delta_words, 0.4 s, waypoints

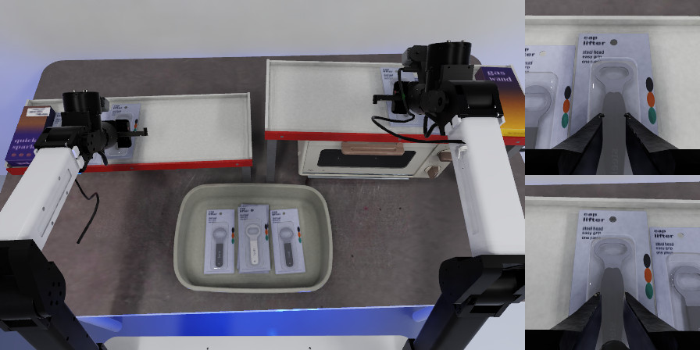R 299 594 511, 1 74 67, 100 0 -2, 18. L -332 706 503, -3 76 65, 100 0 4, 18. Camera 873, 0 88 48, 100 0 0

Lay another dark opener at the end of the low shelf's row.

R right 1 down 8 away 1 tipaway 0 close 18 L left 1 down 5 away 2 tipaway 0 close 18
